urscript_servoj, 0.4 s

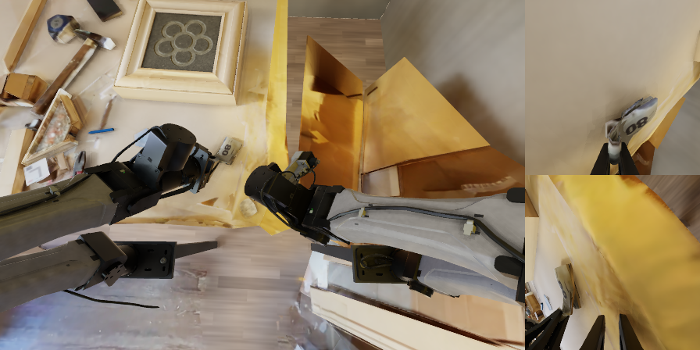R joints 66 98 38 8 20 107, 200 9 24, 54 38 -75, -55 -51 -66, 15. L joints -39 77 24 0 1 -100, 236 126 31, 46 -38 -80, 72 -37 59, 9. Camera 56 -1 564, 26 1 -97, 2 -100 -1
servoj([1.1464, 1.7033, 0.6708, 0.1330, 0.3509, 1.8702]) # right
rq_move(215) # right
servoj([-0.6856, 1.3410, 0.4133, 0.0072, 0.0137, -1.7424]) # left
rq_move(231) # left

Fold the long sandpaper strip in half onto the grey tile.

servoj([1.1352, 1.6641, 0.6852, 0.2121, 0.3674, 1.8849]) # right
rq_move(216) # right
servoj([-0.7024, 1.3367, 0.4128, -0.0081, -0.0258, -1.7242]) # left
rq_move(255) # left
